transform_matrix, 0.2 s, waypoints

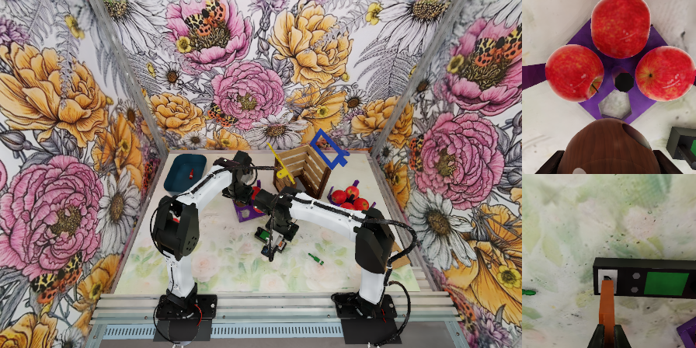R 208 -21 100, -1 -3 -100, 55 84 -3, 8. L 366 136 117, 18 -10 -98, -42 -91 2, 63. Camera -138 63 879, 64 -1 -77, 0 -100 1
right matrix: -0.838 0.545 -0.006 0.208 0.545 0.838 -0.033 -0.021 -0.013 -0.031 -0.999 0.100; gripper: 0.008
left matrix: 0.890 -0.419 0.180 0.366 -0.407 -0.908 -0.101 0.136 0.206 0.016 -0.978 0.117; gripper: 0.063

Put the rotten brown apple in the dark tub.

right matrix: -0.838 0.545 -0.014 0.209 0.545 0.837 -0.041 -0.020 -0.011 -0.042 -0.999 0.093; gripper: 0.001
left matrix: 0.919 -0.346 0.188 0.390 -0.325 -0.936 -0.136 0.175 0.223 0.064 -0.973 0.119; gripper: 0.057
